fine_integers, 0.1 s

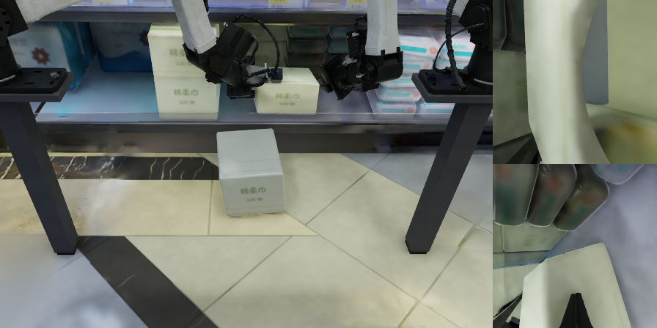R 406 -206 -207, 69 50 -52, -23 -53 -82, 0. L 409 -23 -214, 69 -38 -61, -66 1 -75, 60. Camera -631 9 361, 77 -2 -64, -1 -100 1
40572,-20552,-20681,-20946,7044,-7239,0,40858,-2298,-21399,-16271,19745,-11708,5985

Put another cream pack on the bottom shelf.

39677,-17890,-21143,-20517,5727,-6874,0,40280,-5158,-20055,-16061,20096,-12983,5976
